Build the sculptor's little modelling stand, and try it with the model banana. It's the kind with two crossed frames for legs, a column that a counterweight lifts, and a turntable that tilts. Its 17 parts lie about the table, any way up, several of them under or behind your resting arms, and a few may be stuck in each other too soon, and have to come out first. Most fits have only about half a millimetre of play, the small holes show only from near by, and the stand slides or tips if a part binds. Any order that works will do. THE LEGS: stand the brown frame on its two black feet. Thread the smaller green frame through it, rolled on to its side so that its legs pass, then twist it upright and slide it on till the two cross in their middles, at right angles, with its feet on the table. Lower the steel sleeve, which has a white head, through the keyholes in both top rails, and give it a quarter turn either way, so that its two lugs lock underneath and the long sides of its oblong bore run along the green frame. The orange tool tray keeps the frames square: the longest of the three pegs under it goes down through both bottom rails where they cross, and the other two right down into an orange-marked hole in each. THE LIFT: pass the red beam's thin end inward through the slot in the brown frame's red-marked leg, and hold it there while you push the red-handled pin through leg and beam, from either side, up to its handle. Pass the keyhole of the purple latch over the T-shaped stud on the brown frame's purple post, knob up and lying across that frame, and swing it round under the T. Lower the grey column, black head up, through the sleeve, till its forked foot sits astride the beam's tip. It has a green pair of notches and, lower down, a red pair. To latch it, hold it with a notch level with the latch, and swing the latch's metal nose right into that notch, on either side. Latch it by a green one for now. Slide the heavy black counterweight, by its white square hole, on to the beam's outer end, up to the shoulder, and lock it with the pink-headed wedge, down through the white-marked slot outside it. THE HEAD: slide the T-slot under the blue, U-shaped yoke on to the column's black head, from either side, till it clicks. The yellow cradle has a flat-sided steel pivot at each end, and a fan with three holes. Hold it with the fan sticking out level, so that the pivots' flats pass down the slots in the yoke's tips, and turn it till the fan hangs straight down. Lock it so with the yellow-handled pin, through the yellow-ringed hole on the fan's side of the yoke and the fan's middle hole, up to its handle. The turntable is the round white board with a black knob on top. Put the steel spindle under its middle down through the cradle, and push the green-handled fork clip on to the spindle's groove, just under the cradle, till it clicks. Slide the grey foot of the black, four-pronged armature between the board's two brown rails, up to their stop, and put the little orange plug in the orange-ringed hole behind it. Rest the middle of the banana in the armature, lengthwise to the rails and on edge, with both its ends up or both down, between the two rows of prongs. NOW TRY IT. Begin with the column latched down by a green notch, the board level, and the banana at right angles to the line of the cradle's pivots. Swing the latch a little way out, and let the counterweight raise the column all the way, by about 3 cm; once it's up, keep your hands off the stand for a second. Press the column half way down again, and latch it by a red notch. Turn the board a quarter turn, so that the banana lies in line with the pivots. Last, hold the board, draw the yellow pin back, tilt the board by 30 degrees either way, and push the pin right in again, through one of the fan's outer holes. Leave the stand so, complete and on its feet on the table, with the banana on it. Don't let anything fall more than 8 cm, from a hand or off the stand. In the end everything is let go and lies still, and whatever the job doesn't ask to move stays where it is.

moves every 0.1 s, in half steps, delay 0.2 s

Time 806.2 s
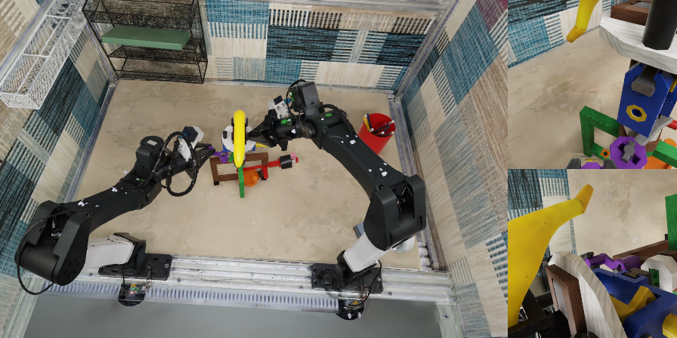C560 R500675376416552515551585488001 L474693376577524559561499421013

R494458506515498509500
R494458506515498509500
R494460506515498509500
R496462504513498509500
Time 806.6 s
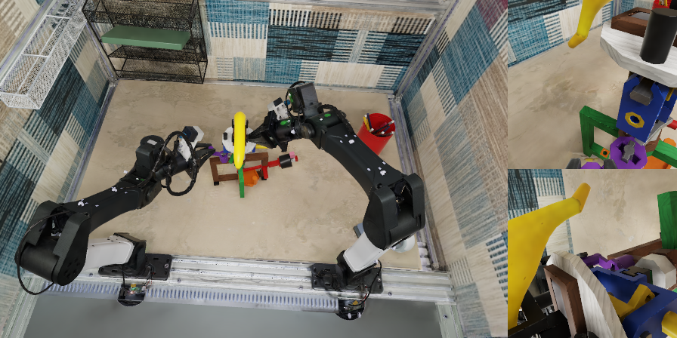C560 R500676376417553515552585487001 L474693376577524559561499421013

R496468502511498507500
R498476500506498506500
R498486500
R500496498
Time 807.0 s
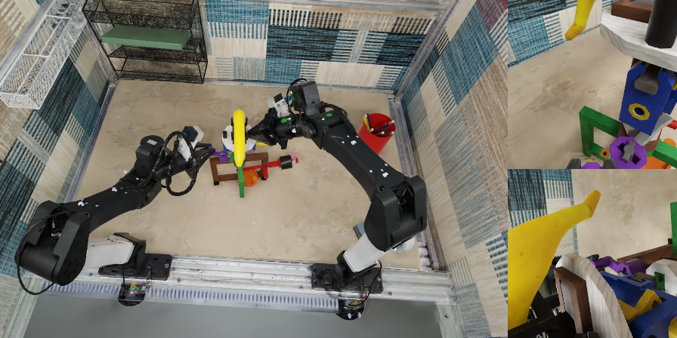C560 R500672376415550517549586491001 L474693376577524559561499421013

hold
hold
hold
hold
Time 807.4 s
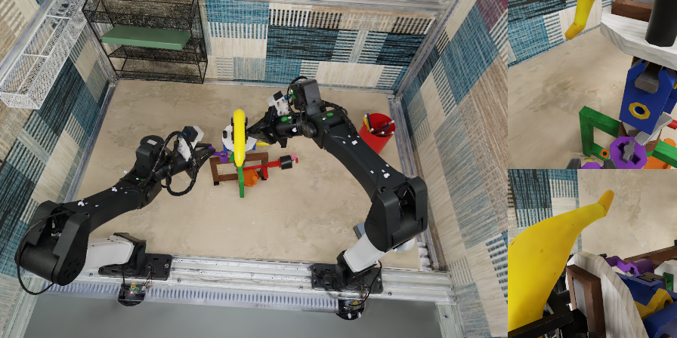C560 R499671376414549517548587493001 L474693376577524559561499421013

L500500500502502500490
hold
R502504502 L500500500502506500490
R502504502 L502502500502510500490
L502502502502512500490
L506502502500512500490
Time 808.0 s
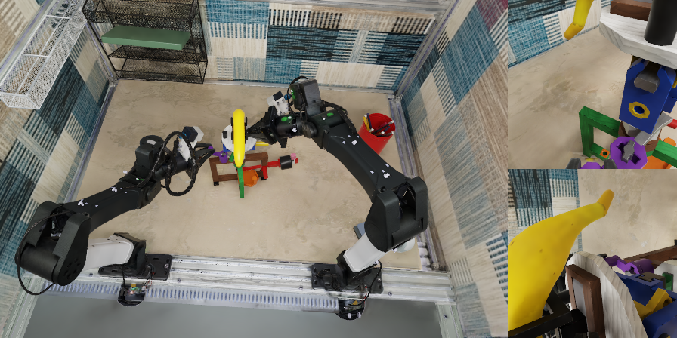C560 R499671376414549517548587493001 L474693376578524558560500420013

L506502502500512500490
R500506500 L506502502500510500490
R500506500 L506502502500508498490
R500506500 L506502500500506498490
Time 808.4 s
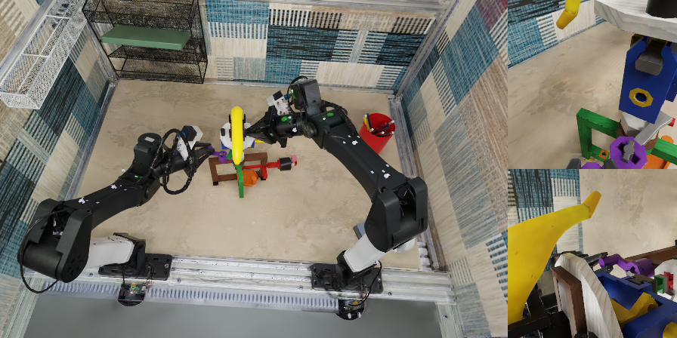C560 R499670376414548517548588494001 L474693377580524555556500417013

R502506502 L506502500
R502506502 L506502500
R502506500 L504502500
R500506500 L504500500
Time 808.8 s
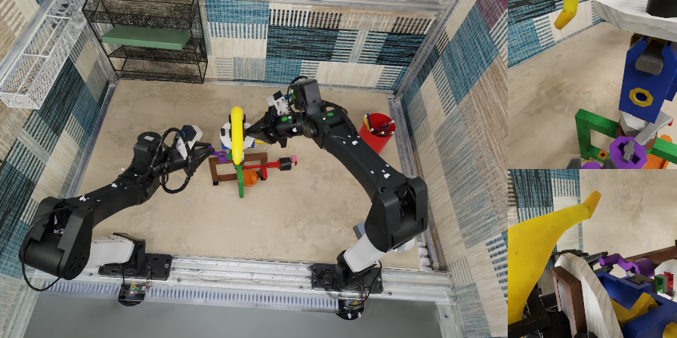C560 R499670376414548517548588494001 L474693377581524553555500416013

R500506500 L504500500
R502506500
R502506500
R502506500
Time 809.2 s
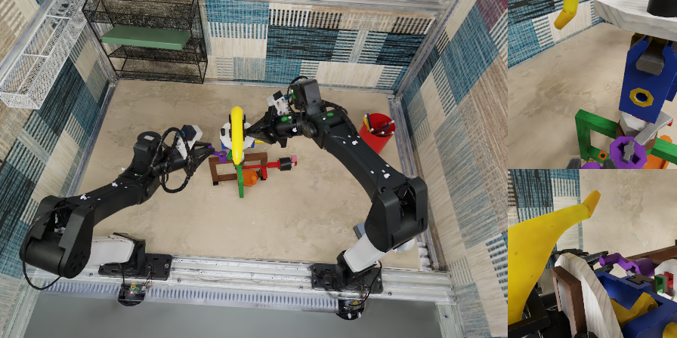C560 R499670376414548517548588494001 L474693377581523553555500416013

R500506500
R500506500
R502506500
R502504502
R502504500
R500504500
R500504500
hold
hold
hold
hold
hold
R500500500
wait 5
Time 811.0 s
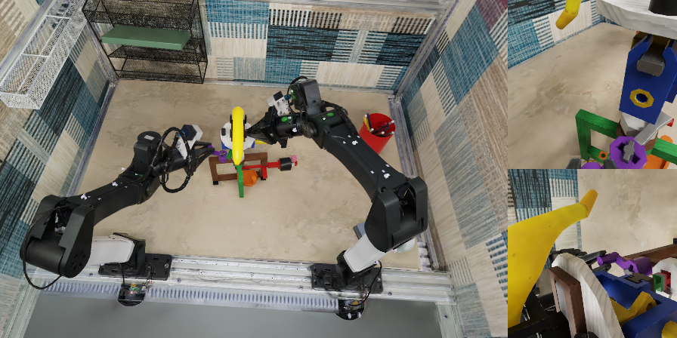C560 R499671376414549517548587493001 L474693377581523553555500416013

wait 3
R498496502
R498494502
R498494500
R500494500
R500494500
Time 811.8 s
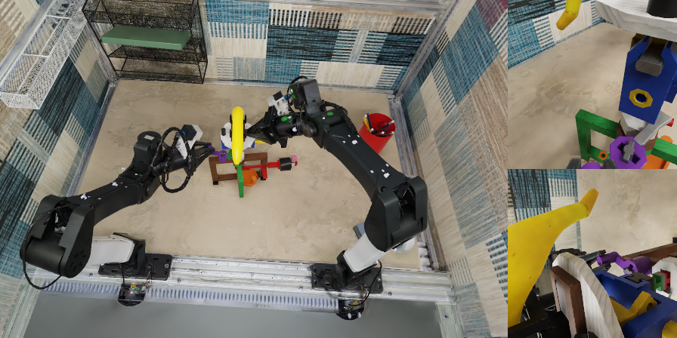C560 R499671376415549517549587492001 L474693377581523553555500416013

R500494500
R500494500
R500494502
R500494500
R500496500
R500496500
R500496502
R500496500
R498496500
R498496500
R500496500
R500496502
R500496502
R498496500
R498494500
R500492500
R500492502
R500494500
R500494500
R500496500
R500496500
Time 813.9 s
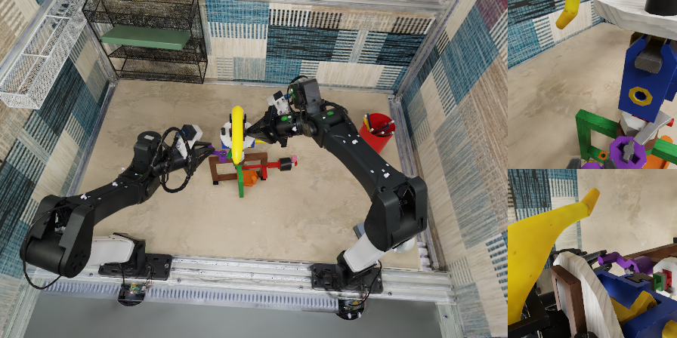C560 R499670376415549517549587492001 L474693377581523553555500416013

R500496500
R500496500
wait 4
L500500498500498500490
L500500496500494500490
L500498494498492500490
L499498492498490500490
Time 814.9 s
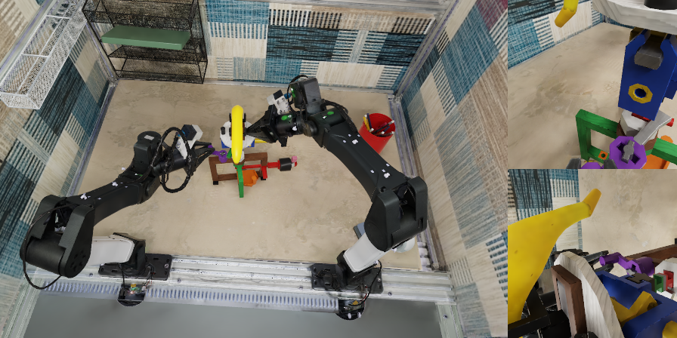C560 R499670376414549517548587493001 L474693377581523553555500416013

L497498492500490500490
L497500492500488498490
L497500490500488498490
L497498490502488498490
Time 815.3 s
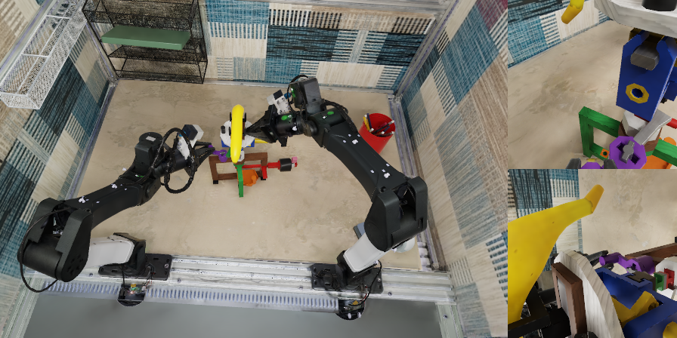C560 R499670376414549517548587493001 L474693377578525557559500419013

L497498492502488498490
L496498494502488498490
L494498494502486498490
L494498496502486498490
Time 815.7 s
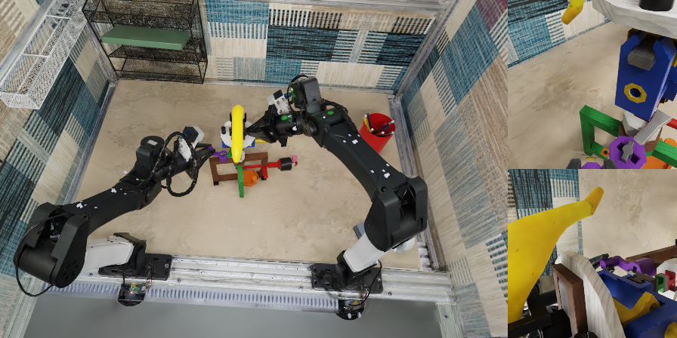C560 R499670376414549517548587493001 L474693376576525560562500421013

L492498499502488498490
L492498501502490498490
L492498501502492498490
L492498503502492498490
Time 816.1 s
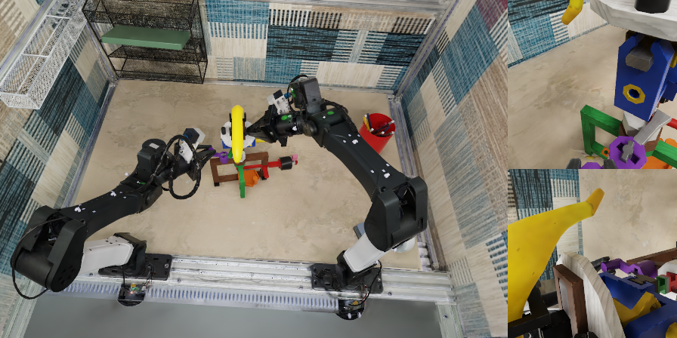C560 R499670376414549517548587493001 L475693375574525562564500423013

L492498503502492498490
L492498503502492498490
L492498505502494498490
L492498505
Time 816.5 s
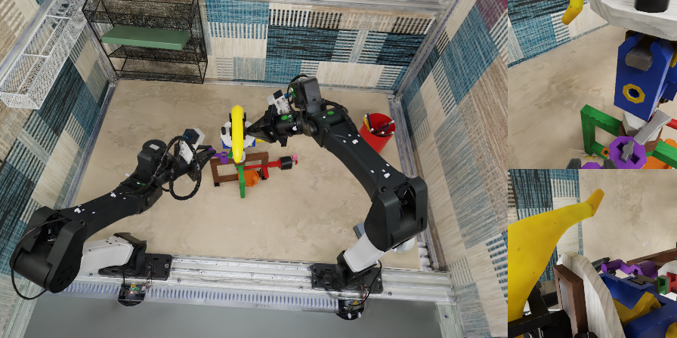C560 R499670376414549517548587493001 L475693375574525563565500424013

L496498502
L496498504
L496498504
L496498504
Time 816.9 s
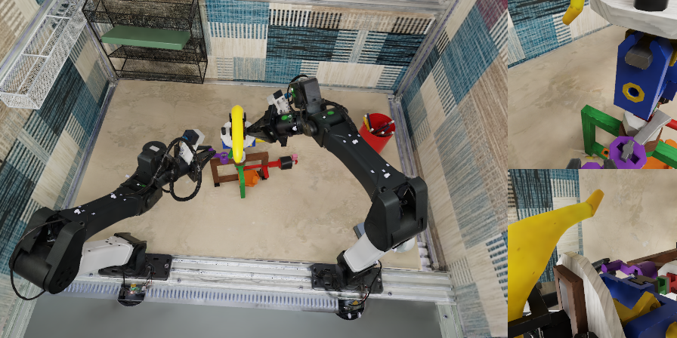C560 R499670376414549517548587493001 L474693375573524564566499425013

L496498502
L496498502
L496498502
L496498502
L496498502
L496498502
L498500502502502500490
L498500500502506502490
L500500502502510502490
L502500502502512502490
L506500502502514502490
L510500499502518504490
L512500499502516504490
